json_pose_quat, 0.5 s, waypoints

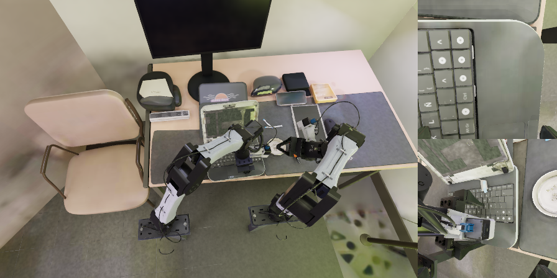R 203 -278 201, 43 57 -70, 3 -79 -62, 92. L 222 -139 50, -11 -21 -97, -99 0 11, 92. Camera -113 38 968, 46 -3 -89, -11 -99 -2
{"right": {"position": [0.203, -0.278, 0.201], "rotation": [0.322, -0.921, 0.060, -0.211], "gripper": 0.092}, "left": {"position": [0.222, -0.139, 0.050], "rotation": [0.115, 0.705, -0.699, 0.037], "gripper": 0.092}}

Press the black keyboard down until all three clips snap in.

{"left": {"position": [0.189, -0.093, 0.026], "rotation": [0.112, 0.705, -0.700, 0.001]}}
